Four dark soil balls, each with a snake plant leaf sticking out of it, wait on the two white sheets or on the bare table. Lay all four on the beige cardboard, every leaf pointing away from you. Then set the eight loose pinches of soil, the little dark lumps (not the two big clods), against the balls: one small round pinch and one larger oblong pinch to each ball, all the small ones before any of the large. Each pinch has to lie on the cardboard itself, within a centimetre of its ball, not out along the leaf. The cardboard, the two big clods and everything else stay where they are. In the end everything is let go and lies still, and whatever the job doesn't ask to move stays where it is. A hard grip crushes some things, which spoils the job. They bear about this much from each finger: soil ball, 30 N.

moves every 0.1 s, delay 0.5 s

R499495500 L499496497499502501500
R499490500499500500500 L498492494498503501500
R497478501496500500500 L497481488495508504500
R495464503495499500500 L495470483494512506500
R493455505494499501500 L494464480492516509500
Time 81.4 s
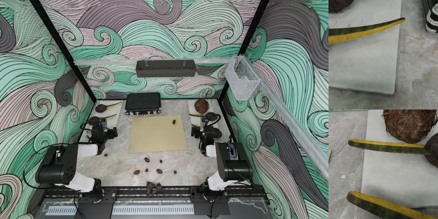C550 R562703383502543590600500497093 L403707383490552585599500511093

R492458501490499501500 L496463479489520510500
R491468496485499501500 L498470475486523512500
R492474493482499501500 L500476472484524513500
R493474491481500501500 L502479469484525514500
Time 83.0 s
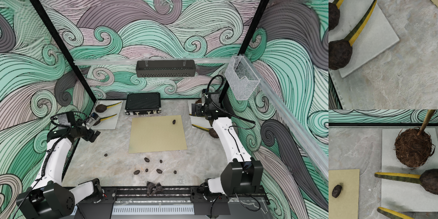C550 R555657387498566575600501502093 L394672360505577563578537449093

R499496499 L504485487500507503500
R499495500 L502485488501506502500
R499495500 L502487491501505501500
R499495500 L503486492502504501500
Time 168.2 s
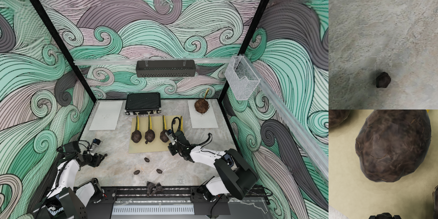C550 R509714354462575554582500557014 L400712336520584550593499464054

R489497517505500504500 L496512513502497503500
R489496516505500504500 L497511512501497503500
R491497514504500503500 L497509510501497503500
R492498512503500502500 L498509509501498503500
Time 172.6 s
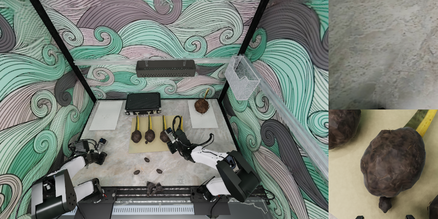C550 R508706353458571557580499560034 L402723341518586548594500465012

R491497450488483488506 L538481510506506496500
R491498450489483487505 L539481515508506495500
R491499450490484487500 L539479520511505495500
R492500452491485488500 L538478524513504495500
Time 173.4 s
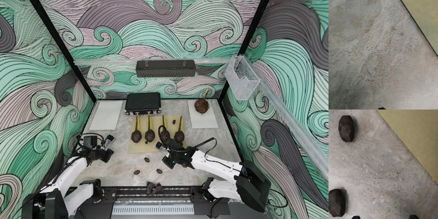C550 R499704324458587526552499586041 L420712342528584545587498450012

R501509497498502497500 L522483527512501494500
R500508499499502497500 L523484527512501495500
R501509499499502497500 L522482526513501495500
R502508499499501497500 L517483526512500495500
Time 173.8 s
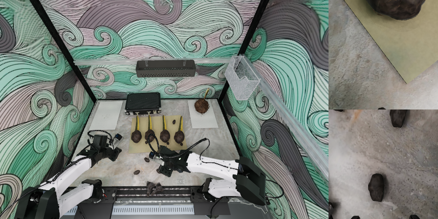C550 R495707313463591516539500592041 L432711344534582546582498443012

R502506498499501498500 L513485526512500495500
R503506498498501498500 L511487524511500495500
R504506497498501497500 L511487523510500495500
R505507497498501497500 L511488521510500495500
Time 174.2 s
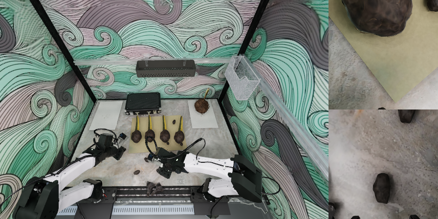C550 R494709313464592516540500592041 L437713347536581547581498442012

R505507497498501497500 L509488518509500496500
R505506497498501497500 L508487517509500496500
R505505497498501497500 L508488516509500496500
R505504497 L507488515508500496500
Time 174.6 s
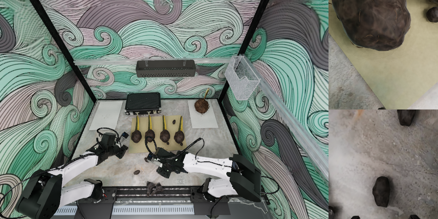C550 R493709314463591516540500592041 L439714350537579549581499441012

R504503497 L506488513507500496500
R503502498 L505487512507500496500
R502501498 L505487511507500496500
L505487511507501496500
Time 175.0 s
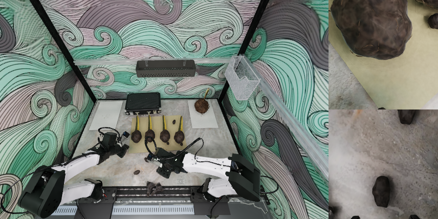C550 R494710314464592515540500592041 L440714351537578550581499442012

L505487511507501496500
L505489510506501497500
L505491507505501497500
L504493504503501498500
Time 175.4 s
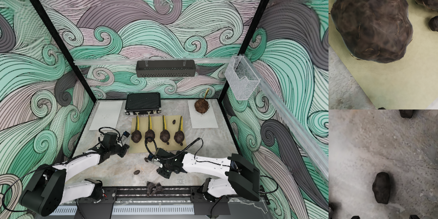C550 R495710313466593515541501591041 L440714352537578550581499442012

L502495502
L501497500
L501498500
hold
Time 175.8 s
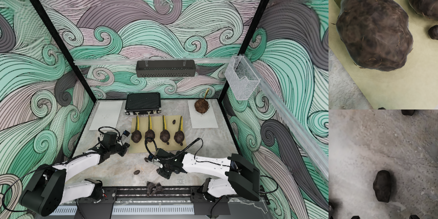C550 R495710313466593514541501591041 L441712354539575554581500441012

hold
hold
L502503503
L504507505500498500500
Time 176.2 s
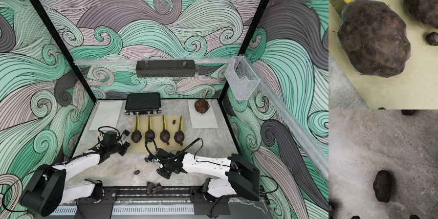C550 R495710313466593514541501591041 L442712354540574555581500441012

L507513509
L509518510500496500500
L508519511500496501500
L506516512501495501500
R498503501 L503514512502496501500
R496507501500501501500 L502512511502497501500
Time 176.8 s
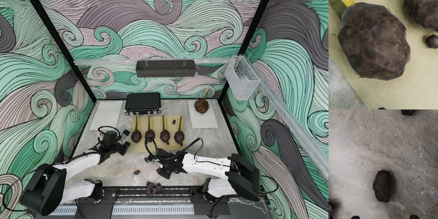C550 R495710313466593514541501591041 L443712355541573555581499441012

R494511501 L502511510502497501500
R493513502500502501500 L502510508
R492512504 L501508506
R491511505501503502500 L500507505
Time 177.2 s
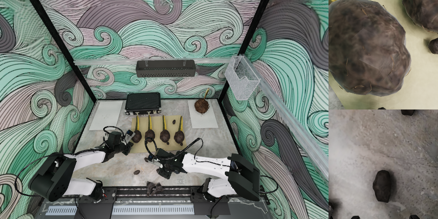C550 R495710313466593514541501591041 L446718358540574554582499442012

R490510505501502502500 L499505504
R491510504501502502500 L499505503
R491509504 L498505502
R492509504 L498505501
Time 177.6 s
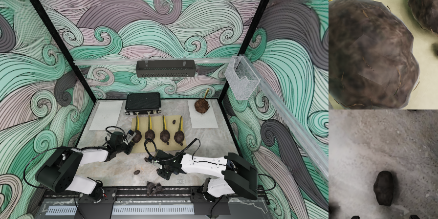C550 R495714312467594514541501591041 L447720360539573556582499443012

R492509505 L498505501499499502523
R493509505 L498505501499499502523
R493508504 L499505501499499501515
R493507504 L499503501
